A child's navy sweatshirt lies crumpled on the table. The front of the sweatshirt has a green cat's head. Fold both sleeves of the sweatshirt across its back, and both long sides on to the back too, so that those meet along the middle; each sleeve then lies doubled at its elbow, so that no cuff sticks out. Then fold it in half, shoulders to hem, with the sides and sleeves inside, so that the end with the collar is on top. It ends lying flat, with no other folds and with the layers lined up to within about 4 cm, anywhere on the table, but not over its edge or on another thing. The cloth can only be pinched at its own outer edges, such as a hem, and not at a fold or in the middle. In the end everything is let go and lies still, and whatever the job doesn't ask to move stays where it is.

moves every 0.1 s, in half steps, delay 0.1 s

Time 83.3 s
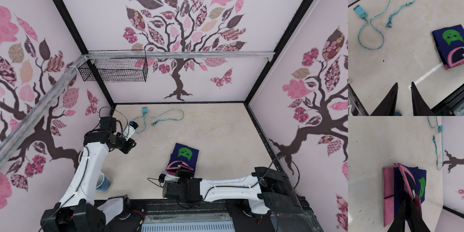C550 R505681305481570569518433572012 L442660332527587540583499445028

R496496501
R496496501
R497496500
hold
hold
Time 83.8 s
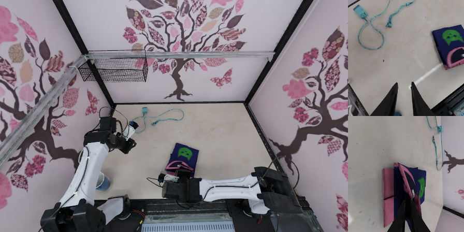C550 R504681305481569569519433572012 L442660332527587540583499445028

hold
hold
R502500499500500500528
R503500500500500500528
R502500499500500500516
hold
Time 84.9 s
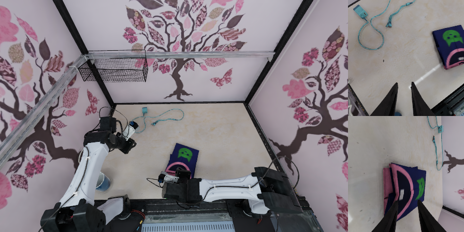C550 R504681304481570569518433572039 L442660332527587540583499445028

R547378462491508508500
R595400479479518513500
R631434493468526512500
R655468499458530512500
R663490499451530511500
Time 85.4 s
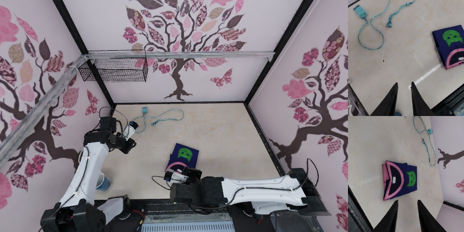C550 R515659299477572565530441575039 L442660332527587540583499445028

R659498495448530510500
R651498489447528512500
R647498484445526513500
R645502481444522514500
R639502475444518514500
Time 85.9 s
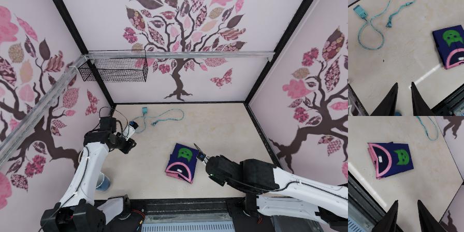C550 R546651304480583551556467576039 L442660332527587540583499445028

R631502469442512516500
R605500465448502516500
R578488465455494521500
R527490464469480519500
R493496467480474517500
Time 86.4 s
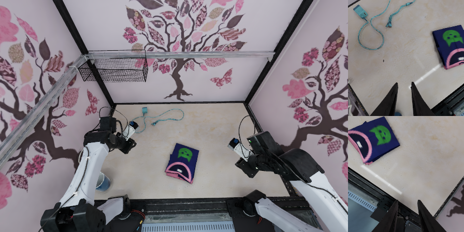C550 R576649304484593533577491563039 L442660332527587540583499445028

R471502472489472515500
R476500481493482514500
R481498487495488512500
R482498489496490511500
R485498492497494508500
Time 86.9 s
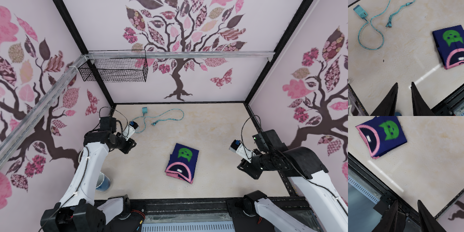C550 R575649301479594526571497570039 L442660332527587540583499445028

R490498495498496507500
R496500498
R497500500
hold
hold
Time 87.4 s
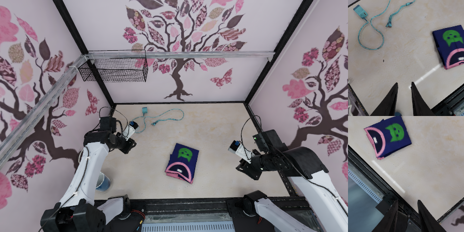C550 R573649300474593524568501573039 L442660332527587540583499445028

hold
hold
hold
hold
hold
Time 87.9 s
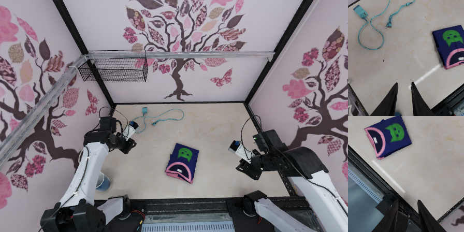C550 R573649300474593524568501573039 L442660332527587540583499445028

hold
hold
hold
hold
hold
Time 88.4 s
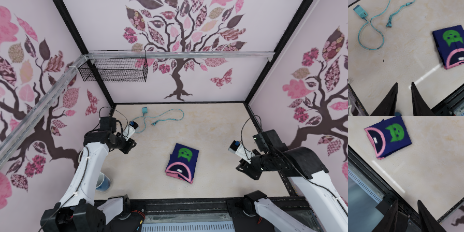C550 R573649300474593524568501573039 L442660332527587540583499445028

hold
hold
hold
hold
hold
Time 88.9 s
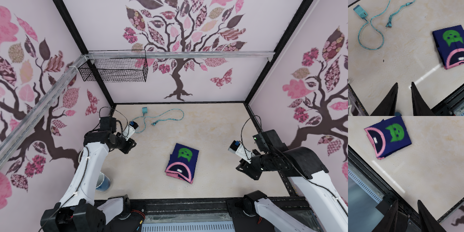C550 R573649300474593524568501573039 L442660332527587540583499445028

done
